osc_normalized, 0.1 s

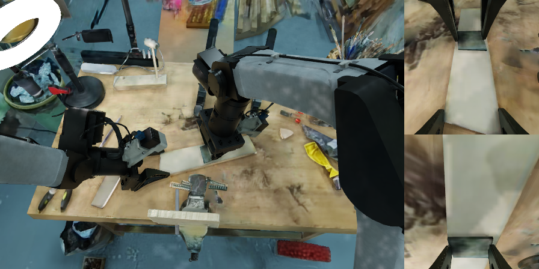R 325 -49 23, -10 18 -98, -95 -32 4, 41. L 296 68 14, 18 -82 -55, -97 -22 2, 58. Camera 54 -4 570, 49 -4 -87, -4 -100 2

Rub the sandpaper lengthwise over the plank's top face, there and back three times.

[-0.016, 0.086, 0.007, 0.000, 0.000, 0.000, 0.36, 0.000, 0.000, 0.000, 0.000, 0.000, 0.000, 0.02]
